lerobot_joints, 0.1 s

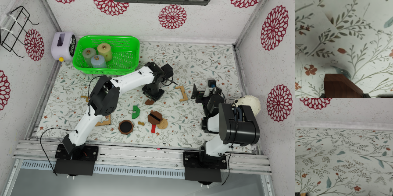R joints -3 91 9 71 -7 -1, 355 -304 118, 98 6 -18, 7 -100 1, 93. L joints -48 139 120 -72 1 -14, 307 -45 40, -1 0 -100, -57 -82 0, 37. Camera -164 -44 912, 48 3 -88, 6 -100 0
{"right_j1.pos": -3.2, "right_j2.pos": 91.4, "right_j3.pos": 9.1, "right_j4.pos": 71.0, "right_j5.pos": -6.9, "right_j6.pos": -1.2, "right_grip.pos": 100, "left_j1.pos": -48.3, "left_j2.pos": 139.1, "left_j3.pos": 120.0, "left_j4.pos": -72.4, "left_j5.pos": 0.8, "left_j6.pos": -13.8, "left_grip.pos": 40}

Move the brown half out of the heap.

{"right_j1.pos": -3.2, "right_j2.pos": 91.4, "right_j3.pos": 9.1, "right_j4.pos": 71.0, "right_j5.pos": -6.9, "right_j6.pos": -1.2, "right_grip.pos": 100, "left_j1.pos": -47.6, "left_j2.pos": 141.1, "left_j3.pos": 121.4, "left_j4.pos": -71.8, "left_j5.pos": 0.7, "left_j6.pos": -8.0, "left_grip.pos": 32}
